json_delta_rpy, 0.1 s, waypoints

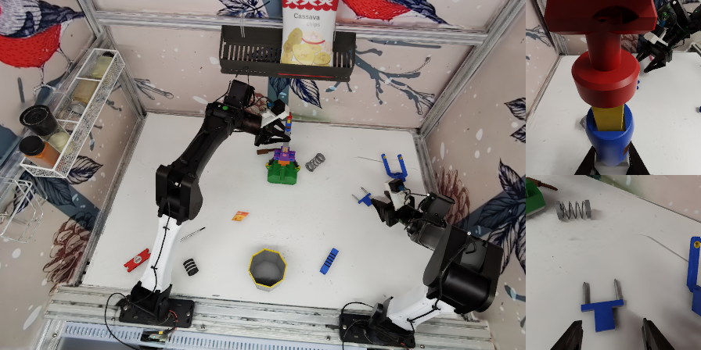R 384 -349 72, 75 44 -50, 55 -83 9, 47. L 489 -22 231, -1 -92 -39, -100 1 -1, 18. Camera -92 14 935, 53 3 -85, 8 -100 1

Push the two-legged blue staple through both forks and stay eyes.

{"right": {"position": {"x": -14.9, "y": -1.1, "z": -5.1}, "rotation": {"roll": 3.2, "pitch": 1.5, "yaw": 5.7}, "grip": 0.54}, "left": {"position": {"x": -0.9, "y": -2.0, "z": -1.8}, "rotation": {"roll": -0.3, "pitch": 0.0, "yaw": 0.3}, "grip": 0.05}}
